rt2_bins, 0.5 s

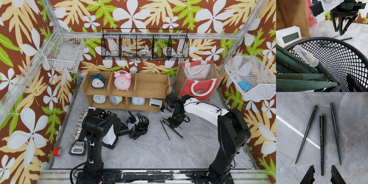R 284 -136 56, -1 0 -100, 68 -73 0, 30. L 282 66 47, 34 -92 -19, -94 -35 1, 83. Camera -124 97 872, 64 -1 -77, 0 -100 1

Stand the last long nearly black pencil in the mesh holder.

0 126 126 116 128 128 128 173 128 128 128 128 128 128 44
